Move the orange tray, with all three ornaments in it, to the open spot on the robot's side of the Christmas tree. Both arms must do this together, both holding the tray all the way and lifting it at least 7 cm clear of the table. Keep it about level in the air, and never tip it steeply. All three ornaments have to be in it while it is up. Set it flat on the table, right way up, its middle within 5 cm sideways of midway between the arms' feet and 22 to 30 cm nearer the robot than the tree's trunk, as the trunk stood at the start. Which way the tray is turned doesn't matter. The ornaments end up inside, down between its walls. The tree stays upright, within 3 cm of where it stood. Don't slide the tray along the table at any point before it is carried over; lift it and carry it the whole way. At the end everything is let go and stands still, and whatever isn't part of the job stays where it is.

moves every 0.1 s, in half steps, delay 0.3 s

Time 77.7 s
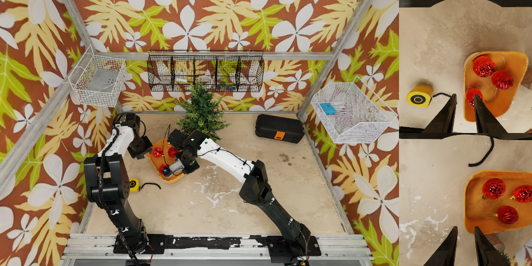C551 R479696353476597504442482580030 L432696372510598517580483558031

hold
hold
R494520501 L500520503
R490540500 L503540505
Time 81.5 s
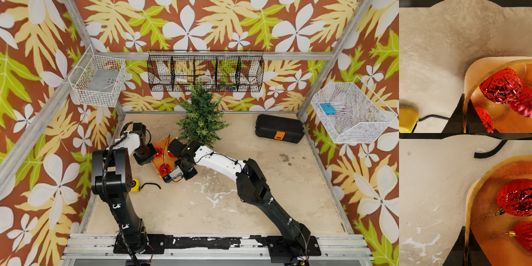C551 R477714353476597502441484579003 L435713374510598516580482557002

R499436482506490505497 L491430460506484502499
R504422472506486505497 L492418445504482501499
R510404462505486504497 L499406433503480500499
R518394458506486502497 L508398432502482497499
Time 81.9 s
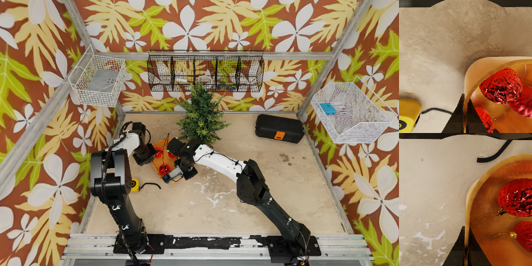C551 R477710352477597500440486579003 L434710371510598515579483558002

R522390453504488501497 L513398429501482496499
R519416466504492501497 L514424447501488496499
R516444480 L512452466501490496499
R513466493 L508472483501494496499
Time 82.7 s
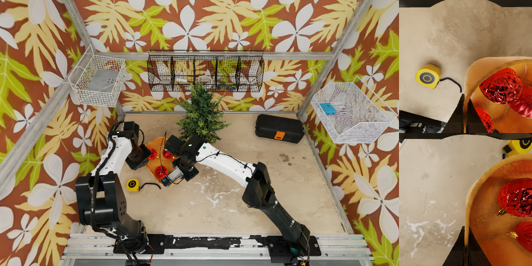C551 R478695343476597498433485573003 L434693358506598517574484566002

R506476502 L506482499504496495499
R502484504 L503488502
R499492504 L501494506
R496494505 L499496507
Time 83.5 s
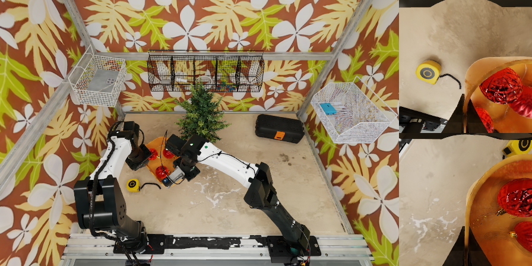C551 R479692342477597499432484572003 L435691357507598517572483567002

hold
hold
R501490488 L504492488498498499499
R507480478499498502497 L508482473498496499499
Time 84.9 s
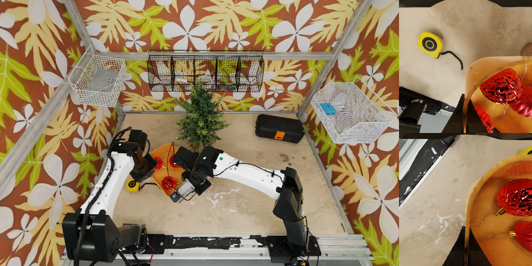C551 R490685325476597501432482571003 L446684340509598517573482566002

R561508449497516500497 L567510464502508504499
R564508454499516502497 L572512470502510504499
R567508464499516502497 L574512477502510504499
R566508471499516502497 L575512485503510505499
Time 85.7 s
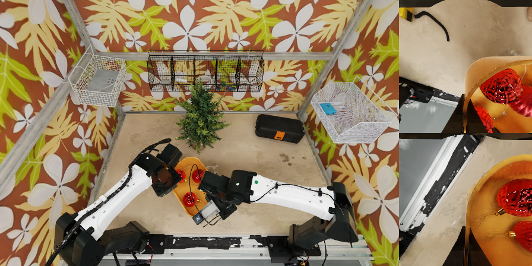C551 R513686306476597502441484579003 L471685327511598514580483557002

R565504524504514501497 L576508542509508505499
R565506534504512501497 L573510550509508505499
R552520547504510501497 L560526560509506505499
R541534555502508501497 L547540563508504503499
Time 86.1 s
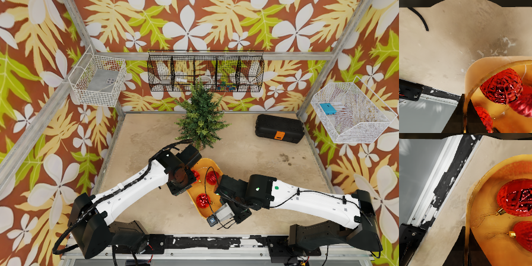C551 R525686304476597503448484584003 L485686328512599512585484551002

R521556547 L525564553506502505499
R506572538 L511580541508500506499
R494582523 L499588527508500506499
R492580517 L494588518509498505499
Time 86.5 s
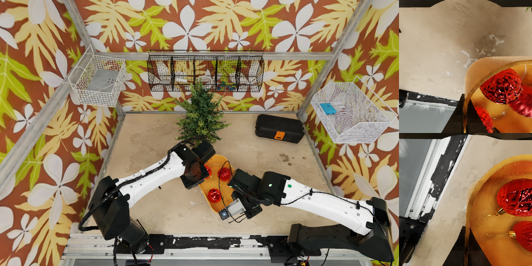C551 R535689310477597505452484586003 L496689335513598512587483547002

R489562514 L490570515508498503499
R489552514 L490560515508498503499
R490546513 L490554515508498506499
R490544513 L492552514508498506499
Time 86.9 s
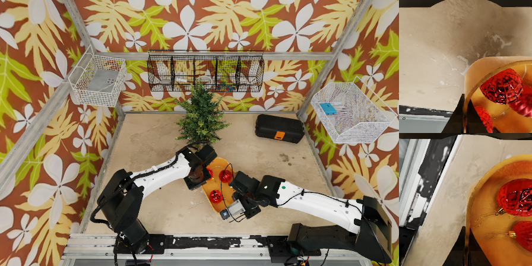C551 R537701312477597505452484586003 L498700338513598512587483546002

R490538513 L492548514506498505499
R490534513 L490542513506498505499
R490530513 L490540513506498505499
R491524511 L489532511508498503499
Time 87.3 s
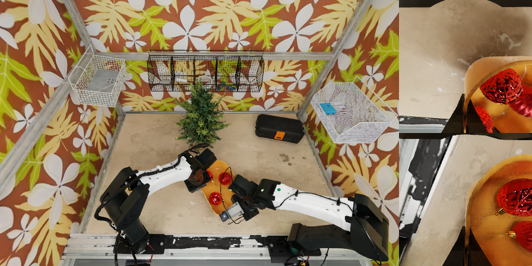C551 R537707312477597505452484586003 L498706338513598512587483546002

R491524511 L489532511508498503499
R491524511 L490534510506498505499
R490522510 L488532509506498505499
R490522510 L488530509506498505499
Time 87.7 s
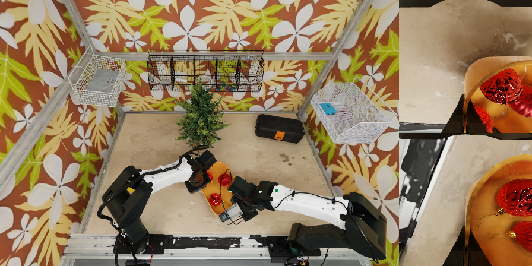C551 R537710312477597506452484586003 L498709338513598512587482546002

R490522510 L487530507505498507499
R491518508 L487528507505498507499
R491516508 L488524506505498507499
R491512508 L488522506505498507499
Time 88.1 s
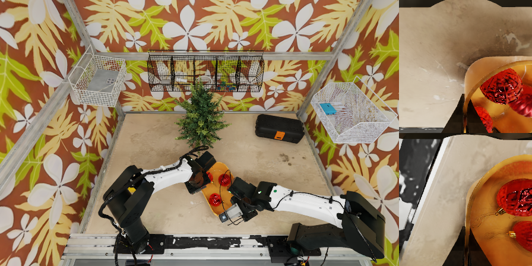C551 R537712313477597506452483586003 L498711338514598513587482546002

R491512508 L488522506505498507499
R491512508 L488520506505498507499
R491512508 L488520506505498507499
R491508508 L488518506505498507499
R492504507 L489512504503498505499
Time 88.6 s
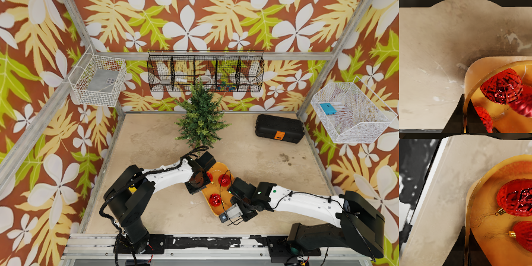C551 R537713313477597506452483586003 L498712339513598513587482546002

R492504507 L492512504503498505499
R493504505 L492512504503498505499
R493502505 L492512504505498504499
R492502507 L492512504503498505499
R492502507 L492512504503498505499
R493502505 L492512504503498505499
R492502507 L492512504503498505499
R492502507 L492512504503498505499
R493502505 L492512504503498505499
R496502502502502501537 L496506502503500502539
R500500500500500500537 L500500500500500500539
R507496495500496497525 L500496497499504502524
R518496484496490492500 L498490493499510504500
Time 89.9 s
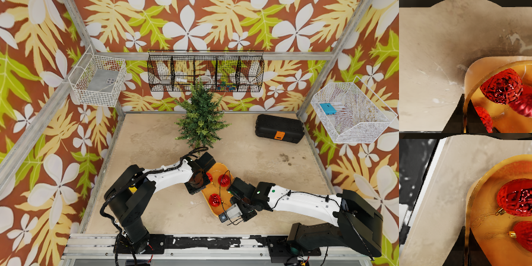C551 R536713313477597506453483587009 L498713339514598513586482547009

R522492479496490489500 L496484492499512504500
R522486479496488489500 L495480491499514504500
R521476476496488489500 L495468491499514504500
R521464476497488490500 L495458491500514503500
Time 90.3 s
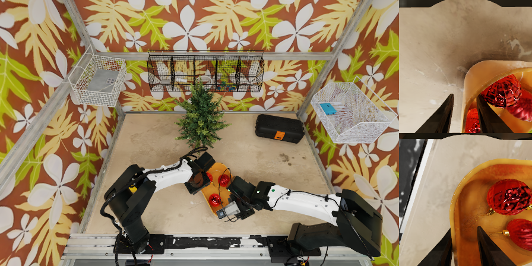C551 R534713315473596509458480588039 L498714340514598514584480551040

R521450476496488492500 L495440491502514501500
R524442473496488492500 L493426489503516502500
R529428467496488489500 L488406486503516502500
R533416462494488488500 L485394483503516502500
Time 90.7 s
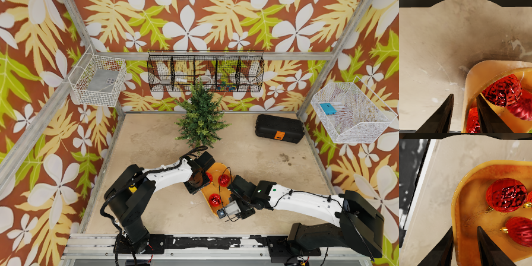C551 R535710315474596509458480589039 L497712339513598513583482552040

R533436465494488488500 L484418482502516504500
R533466465494486485500 L482448481501516506500
R537496463492486481500 L483476479497516508500
R533502465492486484500 L488484483498516506500
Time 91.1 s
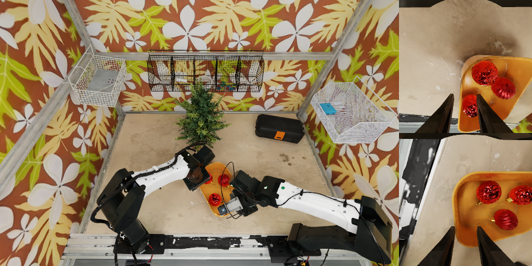C551 R534699316471595511460478589039 L497701340515598515583479552040

R526498470494486485500 L491482485501516506500
R524498473494486488500 L496482489502516504500
R521496476496486489500 L496482492503516502500
R518496484498490493500 L500482497504514501500
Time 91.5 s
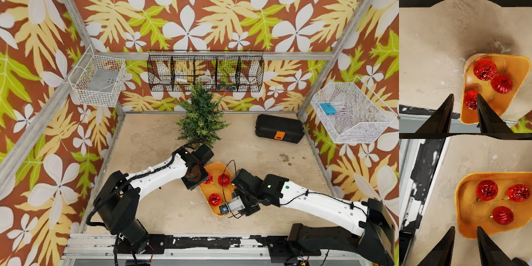C551 R536697314473596510459480589039 L496699338514598514583481553040

R511496489498492496500 L501488498503510500500
R508496493 L503494500502506501500
R502498497
hold
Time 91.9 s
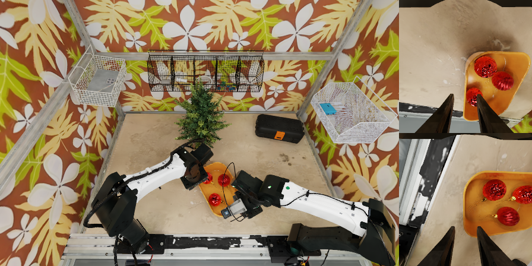C551 R538697312476597507454483587039 L495697338514598513585481549040

hold
hold
hold
hold
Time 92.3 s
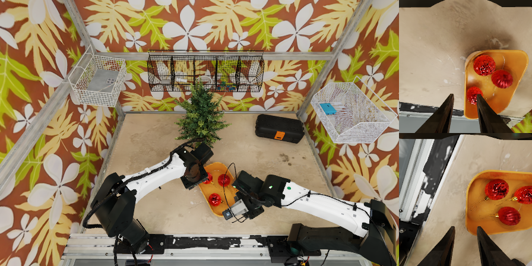C551 R539696311478597506453484587039 L495696337514598513586481547040

hold
hold
hold
hold
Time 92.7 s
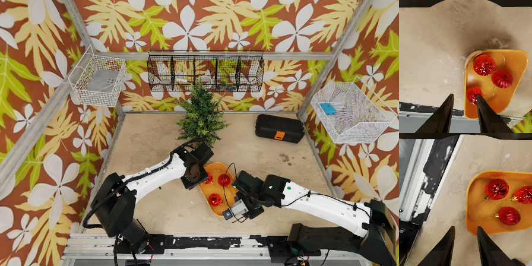C551 R539696311478597506453484587039 L495696337514598513587481547040

hold
hold
hold
hold
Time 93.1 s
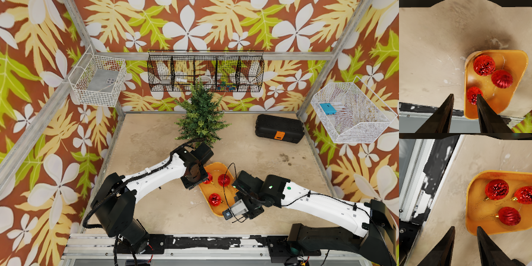C551 R539696311477597506453484587039 L495696338514598514587481546040

hold
hold
hold
hold
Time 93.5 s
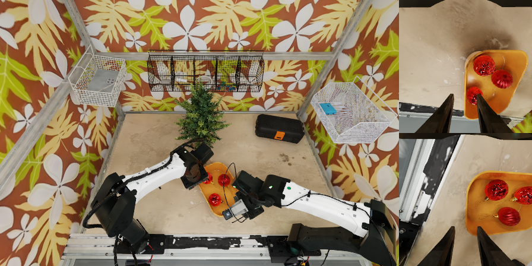C551 R539696311477597506453484587039 L495696338514598514587481547040

done
